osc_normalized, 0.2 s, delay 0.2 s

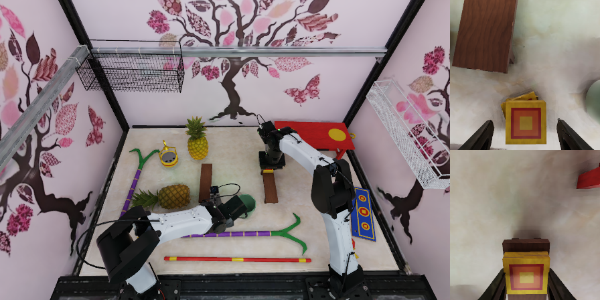R 448 -131 67, 17 0 -99, -1 -100 0, 42. L 241 90 41, 50 5 -87, 11 -99 1, 69. Camera -118 65 880, 63 -1 -77, -1 -100 0

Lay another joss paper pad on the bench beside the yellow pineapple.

[-0.002, -0.001, -0.003, 0.000, 0.000, 0.000, 0.21, 0.001, 0.000, 0.002, 0.000, 0.000, 0.000, -0.49]
